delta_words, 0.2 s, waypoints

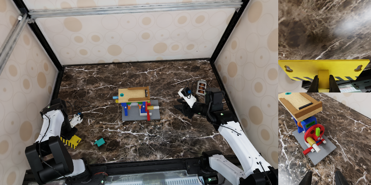R 197 728 400, -68 53 51, 60 1 80, 34. L -375 850 268, -16 98 -16, 87 6 -49, 16. Camera 927, 0 84 54, 100 0 0

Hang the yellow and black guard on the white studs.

R tipaway 0 open 1 L right 25 up 15 away 57 tipaway 17 cw 9 tipleft 12 close 16
